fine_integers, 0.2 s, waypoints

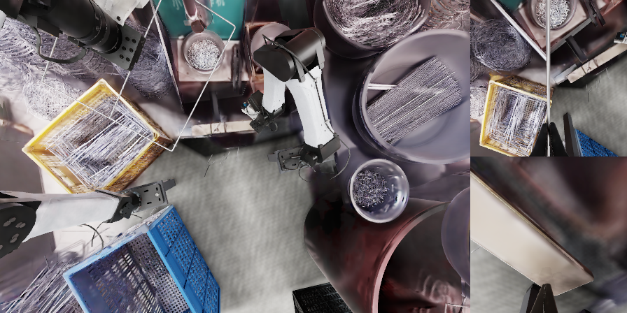R 193 -231 165, 2 1 -100, 55 -83 0, 0. L 328 117 615, 25 -8 -96, -67 -73 -12, 4. Camera 59 -12 974, 0 -8 -100, -25 -97 8
19321,-23142,16450,-30054,-9083,-297,0,32775,11687,61538,-28757,11408,-4132,415

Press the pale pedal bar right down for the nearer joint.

19328,-23138,16450,-30054,-9083,-302,0,32896,10934,62974,-24906,17889,-4620,0
